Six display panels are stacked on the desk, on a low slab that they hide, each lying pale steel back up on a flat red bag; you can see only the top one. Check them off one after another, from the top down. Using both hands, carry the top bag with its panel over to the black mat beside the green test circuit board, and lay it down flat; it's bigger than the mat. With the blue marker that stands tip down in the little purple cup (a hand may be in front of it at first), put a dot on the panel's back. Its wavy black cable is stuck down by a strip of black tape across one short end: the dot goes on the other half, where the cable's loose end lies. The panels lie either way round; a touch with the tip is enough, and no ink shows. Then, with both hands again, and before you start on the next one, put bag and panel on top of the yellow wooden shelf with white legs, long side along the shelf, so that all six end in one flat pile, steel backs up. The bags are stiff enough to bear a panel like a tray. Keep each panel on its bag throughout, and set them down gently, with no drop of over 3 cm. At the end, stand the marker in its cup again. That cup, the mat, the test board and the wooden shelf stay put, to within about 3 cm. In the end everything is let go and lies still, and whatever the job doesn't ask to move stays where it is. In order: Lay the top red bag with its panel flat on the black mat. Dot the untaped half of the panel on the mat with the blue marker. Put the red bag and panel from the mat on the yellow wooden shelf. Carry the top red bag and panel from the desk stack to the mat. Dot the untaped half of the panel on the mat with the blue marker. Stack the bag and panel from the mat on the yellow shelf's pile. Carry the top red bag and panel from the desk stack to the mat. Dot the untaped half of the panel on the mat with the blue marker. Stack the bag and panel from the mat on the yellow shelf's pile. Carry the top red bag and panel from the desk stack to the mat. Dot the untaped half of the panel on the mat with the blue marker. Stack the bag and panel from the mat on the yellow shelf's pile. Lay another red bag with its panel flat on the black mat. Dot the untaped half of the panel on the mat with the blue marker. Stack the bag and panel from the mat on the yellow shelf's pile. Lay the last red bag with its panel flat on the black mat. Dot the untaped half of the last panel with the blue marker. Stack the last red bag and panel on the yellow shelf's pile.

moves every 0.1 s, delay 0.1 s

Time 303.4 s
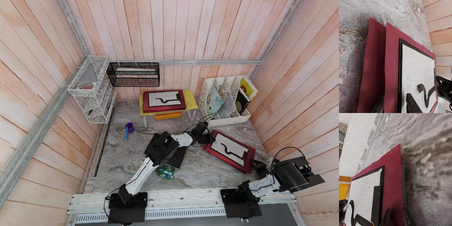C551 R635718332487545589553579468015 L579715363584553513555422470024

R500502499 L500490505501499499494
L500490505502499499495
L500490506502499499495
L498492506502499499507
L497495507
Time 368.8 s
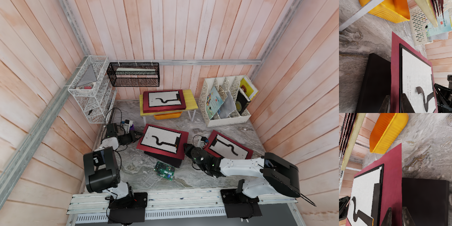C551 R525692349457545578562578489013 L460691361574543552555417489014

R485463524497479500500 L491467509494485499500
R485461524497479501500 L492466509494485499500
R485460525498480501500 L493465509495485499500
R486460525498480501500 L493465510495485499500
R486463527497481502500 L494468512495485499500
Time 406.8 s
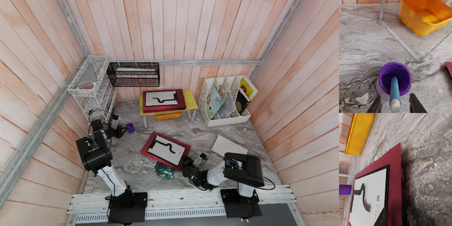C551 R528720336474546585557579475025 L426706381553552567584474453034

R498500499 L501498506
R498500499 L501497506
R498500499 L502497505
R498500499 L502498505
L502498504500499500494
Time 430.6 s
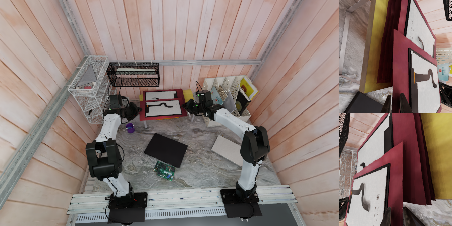C551 R523671405436554555565576501014 L457670394554556562558421521010

R504477541510501504500 L508479548515501502500
R504479540509501504500 L508480547514502502500
R503480542508501504500 L507481547514502502500
R502481544508501504500 L506482550514502502500
R501483541507501504500 L505484546513502502500
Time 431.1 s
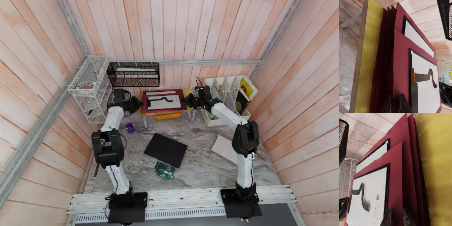C551 R523672419435552556564577503014 L457671409554555564559421518010

R502485532506502503500 L505485537512502502500
R502487527506502503500 L504487532511501502500
R503487519505502503514 L505487524511501502516
R503487515505502503512 L505487520511501502516
R504488513505502502507 L504488517510501502510
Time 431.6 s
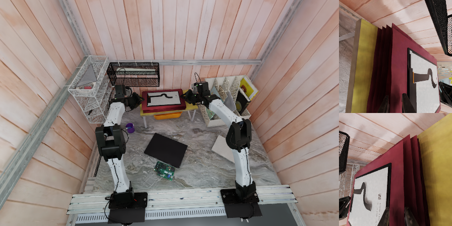C551 R522671425434550556563578505026 L458670416555553564559420516025

R506491513504503501500 L501491516509500502500
R506491513504504501500 L501491516509500502500
R506491513505504501500 L501491516509500502500
R511492512505503502500 L497491515509501502500
R514491510504501502500 L493491513509502502500
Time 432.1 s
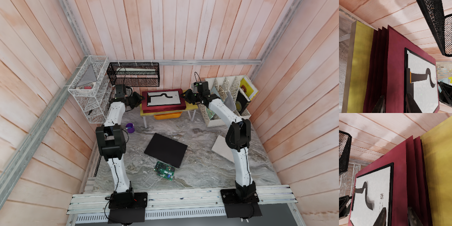C551 R522671426434550556563578505026 L457670417555552565559420514026

R516492508504500502500 L490491509508502502500
R518492508503500501500 L487491506507501501500
R516493506503500501500 L486492505506501501500
R510493503 L486491505505500500500
R507493501 L484492505505499500500
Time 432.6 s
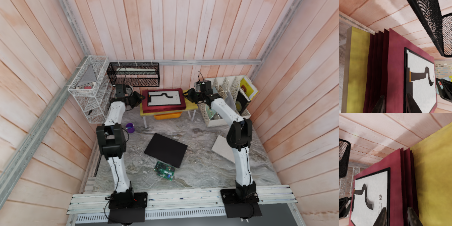C551 R527671429435549558563578505026 L457670418557551565560421510026

R507493501502500501500 L482492504504498501500
R509493501 L480493504504497501500
R510493501 L479493504503497501500
R508493501 L481493504503497501500
R505491500 L486492503504498501500
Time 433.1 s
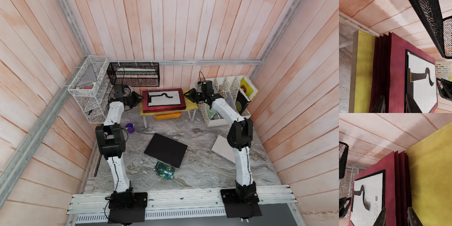C551 R529672429435550558563577504026 L454671418556551565560420512026

R503489499 L490491503504499501500
R502489499 L491490503504499501500
R502490499 L491490503504499501500
R502489499 L491490503505499501500
R502490499 L492490503504499501500
R502488499 L494491503504499500500
R502488499 L497492502503500500500
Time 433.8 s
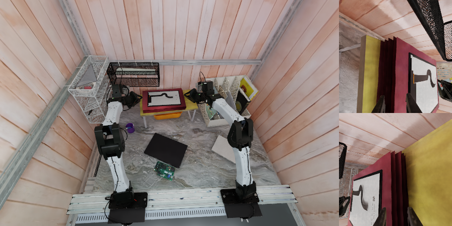C551 R530673429435550557563578504026 L452670418555551567560421511026

R501487499 L500493501
R500487499 L501494500
R500489499 L501495500
R500494499 L501496500
R500498500 L501496499
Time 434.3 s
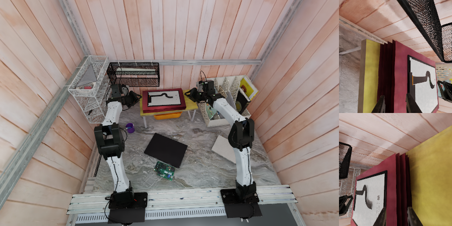C551 R530669429434548559562578506026 L451669419554550567560421510026

L501497499
R500502500 L501498499
R500502500 L501498499
hold
R500502500
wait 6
R502499492 L500494490
R504495483 L501490481
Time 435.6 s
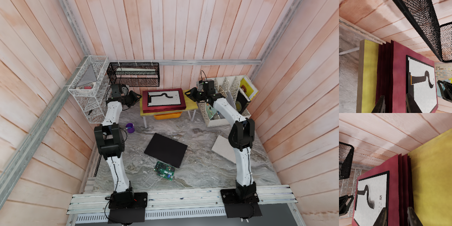C551 R530670429434548558562578506026 L452669419555549567560421510026

R507490473500500499500 L500487468501501500500
R509480468502500498500 L498486460
R506477478505500499500 L497493469
R506483478504500497500 L495499469501502501500
R506494476502500495500 L494506466
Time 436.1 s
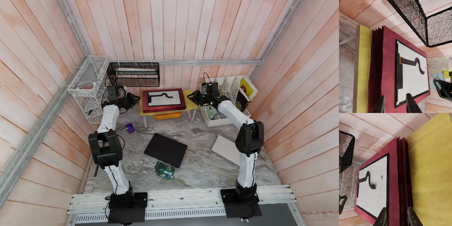C551 R534665418435549558563577506026 L452661406555547569560421506026

R506503478499500494500 L494511468
R507502475498500493500 L492506466499502500505
R506501471498500492500 L493503463501502500505
R506505467496500492500 L493506461
R506505464496499492505 L493506458500502500500
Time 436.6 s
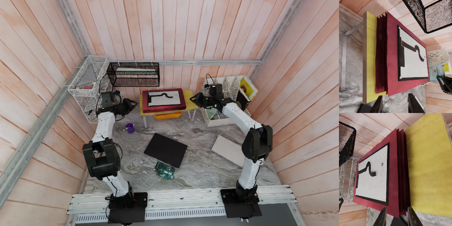C551 R538664408438554557568573505026 L448661392555547569561421506030

R507505464496499491505 L493506458500503501500
R508508462495499490500 L493509455499503501500
R510509460495498489500 L492510453498503500507
R512511458495498488500 L492511452498503500507
R514512457494497487500 L493512452497503499500
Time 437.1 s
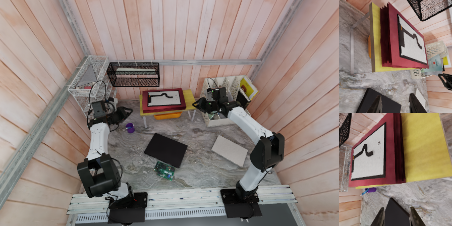C551 R542663394442561553575566505030 L444659375554546571563422502037

R518517459493497486500 L495514457495502498500
R523521460492496485500 L497515462494501497500
R527526459491496484500 L498516465493501496500
R521523470493497487500 L500516474493501496500
R525524474493498487506 L502515480493501496500
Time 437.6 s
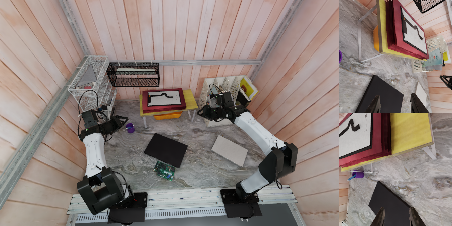C551 R549666379448572547583555507030 L440659362553546571564423503037

R531527477492498486506 L504515484492501495500
R538531474491498484500 L502516484492500495500
R530525479492499487500 L502515487493499495500
R530525479492498487500 L503513490494500496500
R533526479492498487500 L504512493494501496500
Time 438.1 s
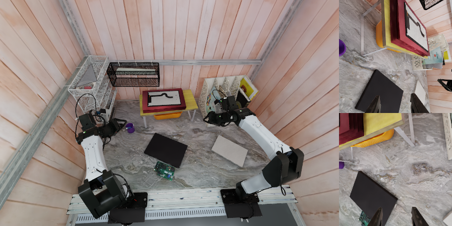C551 R559672374458580542590544506035 L440660359553548570563422506037

R539531476490498485500 L504512494495501496500
R531526480492499488500 L503511495495500496500
R531525479492498487500 L503510496495500497500
R533525478491497487500 L502510496496500497500
R539528475490498485500 L502508498497500497500
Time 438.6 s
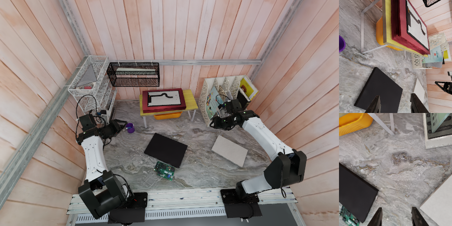C551 R571680368468588536595532505035 L441661358554548569561421507037

R531524479491498488500 L501506499498500498500
R531524477491498487500 L500503500
R533524476491497487500
R539527473490497485500
R531522478491498488500
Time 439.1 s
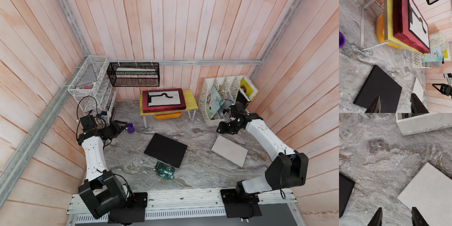C551 R584687363481594529598519505035 L441663357555548568560421508037

R530523477490498488500
R532524476490498488500
R538528471488498487500
R529521476490498489500
R525524477491499491500
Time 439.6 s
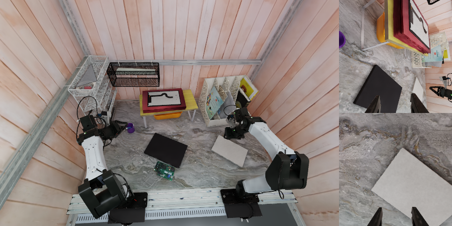C551 R597695357493597521600506505035 L441663357555549568560420509037

R523529476491500493500
R521528477491501494500
R516529483493501496500
R511527490496500497500
R508526491496500498500
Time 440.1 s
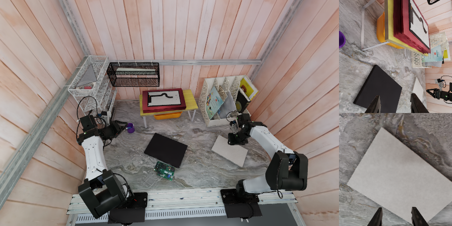C551 R603704351497599516600502505035 L441663357555549568560420509037

R507525492496500498500
R505523494496500498500
R505524492496501498500
R504523491495501498500
R504520492495501499500
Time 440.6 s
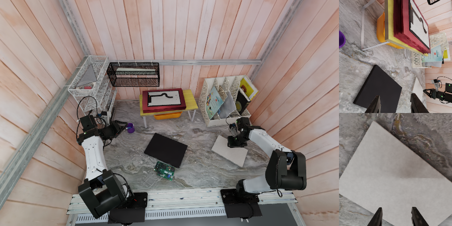C551 R604709351498599517600501505035 L441663357555549568560420509037

R504519493495501499500
R504519492495501499500
R504520491495501499500
R503518491495501499500
R503515491495501499500
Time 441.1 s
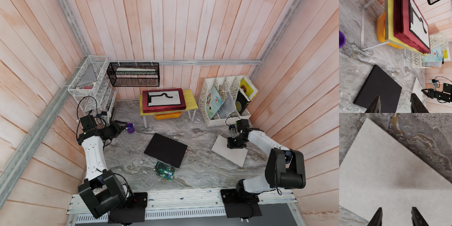C551 R605713351499598518600501505035 L441663357555549568560420509037

R502512491495501499500
R502511490494501499500
R502511489494501499500
R502511489494501499500
R501510490494501499500
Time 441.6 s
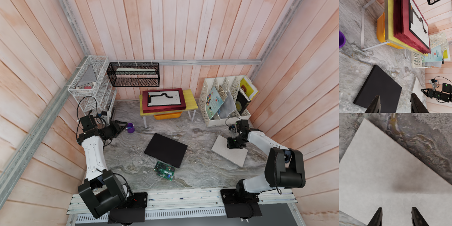C551 R605715351499599517600500505035 L441663357555549568560420509037

R501506493496501499500
R501502495
R500500497
R499500498
hold
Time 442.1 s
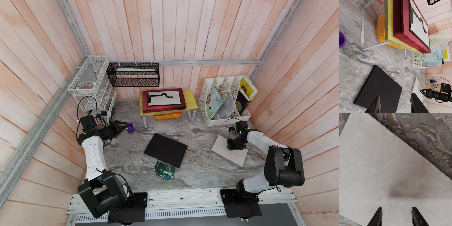C551 R606716350500599515600499505035 L441663357555549568560420509037

hold
hold
hold
hold
hold
hold
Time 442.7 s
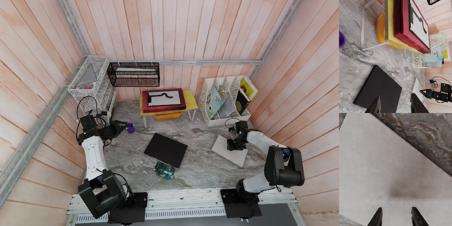C551 R606716349500599514600499504035 L441663357555549568560420509037

R500505500
R500511499
R500515501
R501516505
R501511508
R501506508
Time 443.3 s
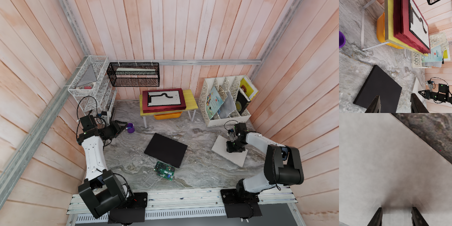C551 R605720347500599512600500504035 L441663357555549568560420509037

R497506507
R494506506502501500500
R491506505
R488506505
R489507504
R488507503
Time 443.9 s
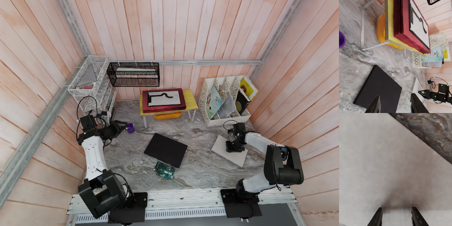C551 R604720347503599512600497502035 L441663357555549568560420509037

R487507501
R486507501501499503500
R485507500501498503500
R484507498500498504500
R484507497500497504500
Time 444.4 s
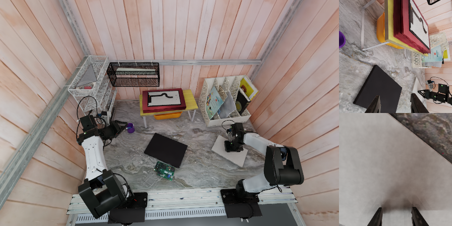C551 R603719348504599515600495502035 L441663357555549568560420509037

R486507497499498504500
R488508496498498504500
R489508496498498504500
R490507496498498504500
R490508496498498504500
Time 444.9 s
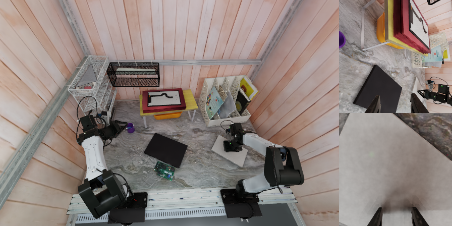C551 R601719348504599516600496502035 L441663357555549568560420509037

R491507496498498504500
R492507496498498503500
R492507496498498503500
R492507496498498503500
R493507496498499503500
R493507495497499503500
R493507495497499503500
R493507495497499503500
R493507495497499503500
R494507495497499503500
R494507495497498503500
R496499497498498503500
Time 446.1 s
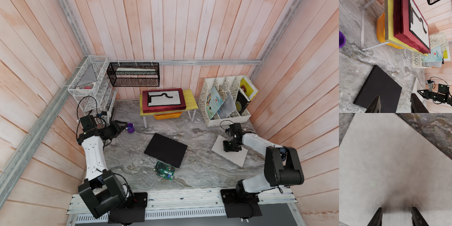C551 R601719349504599516600496502035 L441663357555549568560420509037

R499490499498497503500
R503482501498492503495
R509474503499487501495
R516475507501483499500
R520480506501481498500
R522486503501479498500
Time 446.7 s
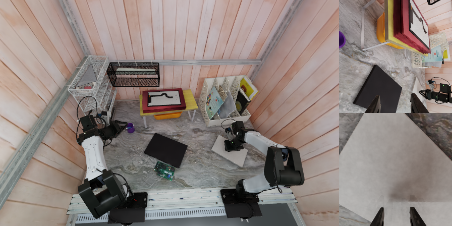C551 R603716348499599511599500515031 L441663357555549568560420509037

R522487504501477498500
R522488506502476497500
R522489507501476497500
R522491506501476497500
R523491505500476498500
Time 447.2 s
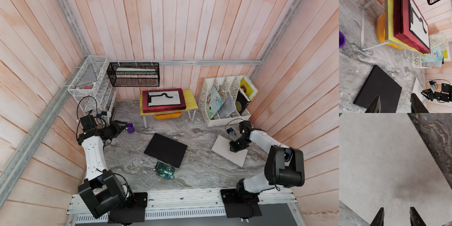C551 R610715347498600509592498539031 L441663357555549568560420509037

R524491504500475498500
R524491505500475498500
R523491504500475497500
R523491503500475497500
R524491503500475497500
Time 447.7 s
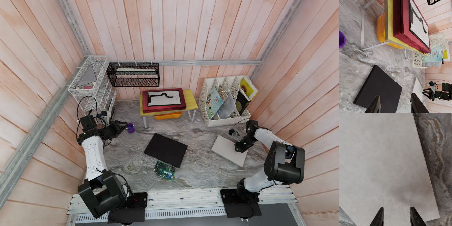C551 R618715348497600507579498562031 L441663357555549568560420509037

R525491503500475497500
R525492502499475497500
R525492501499474497500
R526492500499474497500
R527492500498474497500
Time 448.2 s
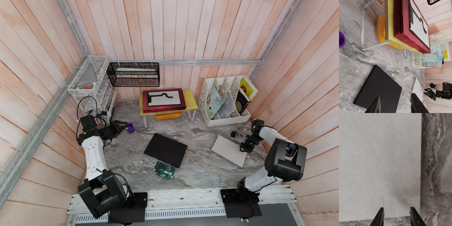C551 R625714348497600505559498581031 L441663357555549568560420509037

R527492499498474497500
R527492499498474497500
R528492497497474496500
R528492497497475496500
R525495496497480497500
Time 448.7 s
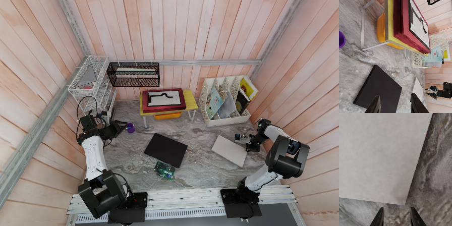C551 R634714349497600503534498594031 L441663357555549568560420509037

R522499495496485498500
R517506495497490498500
R513511497498494498500
R511514499499497497500
R509517498499498497500
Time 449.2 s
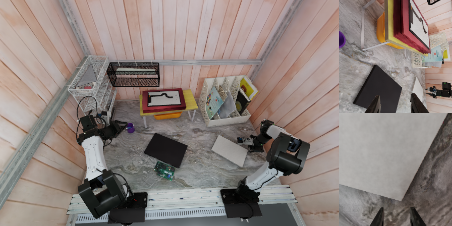C551 R637718348497600500523500597031 L441663357555549568560420509037

R506514499
R504510500500500497500
R499503501501500497500
R495500500
R490498501
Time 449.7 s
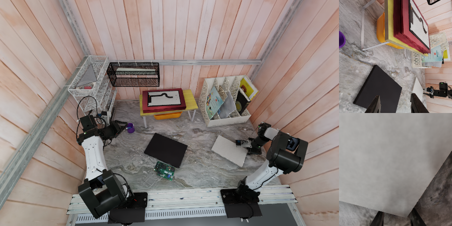C551 R637723347498600499523501597031 L441663357555549568560420509037

R487495501
R489495500
R489495499
R490495499
R488495499
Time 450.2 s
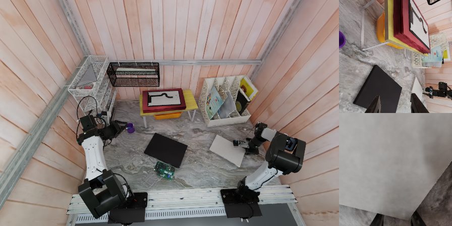C551 R634724347501600500523500597031 L441663357555549568560420509037

R487495498
R487495498
R487495497500499502500
R490495498
R493495498
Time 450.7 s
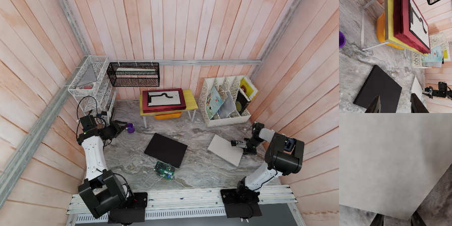C551 R630723347501600500522499598031 L441663357555549568560420509037

R495495498
R495495498
R495495498
R495495498
R495495498
R496495498
R498496498
R500497499
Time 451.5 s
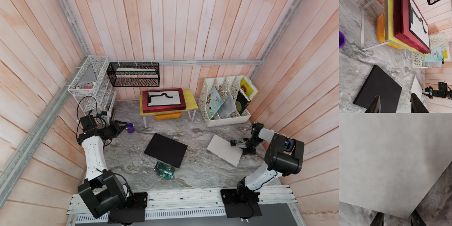C551 R629723347499600500522500598031 L441663357555549568560420509037

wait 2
R502499500
R502499500
R502499500
R502499501
R502499501
R502499501
R502499501
R502500501
R506491502
R510484502501500498500
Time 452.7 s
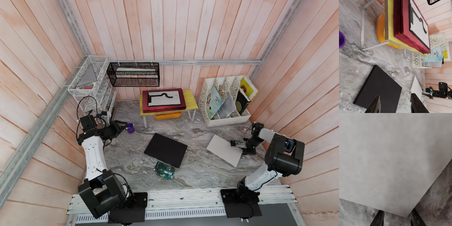C551 R628722346498600500522501598031 L441663357555549568560420509037

R507469504502504499500
R503459503503508500500
R493450500503514503505
R483446496502519506505
R477449492500520507506
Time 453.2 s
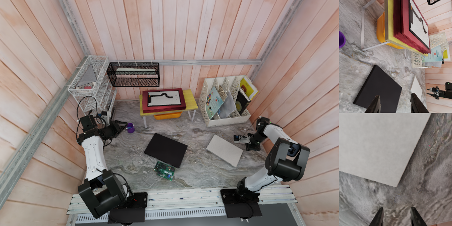C551 R629705348498600505531496595035 L441663357555549568560420509037

R475453490498519508500
R477465489497514507500
R482475489497510506500
R488487492497506504500
R493495497499504502500
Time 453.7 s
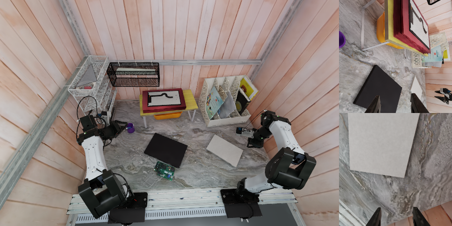C551 R622690345493600504545500589038 L441663357555549568560420509037

R497499501
R499500504
R499500505
R500500505
R500500505
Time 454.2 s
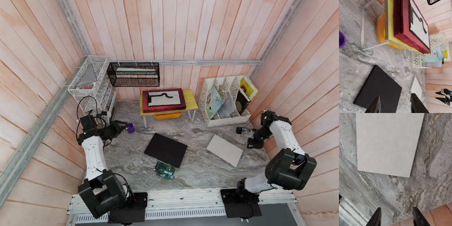C551 R621690344492600503546501589038 L441663357555549568560420509037

R501500504
R501500504
R501500503
R501500502
hold
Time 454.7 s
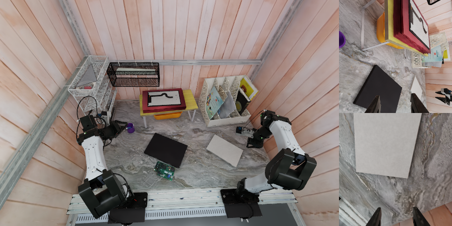C551 R621690345492600505547500588038 L441663357555549568560420509037

hold
hold
hold
hold
hold
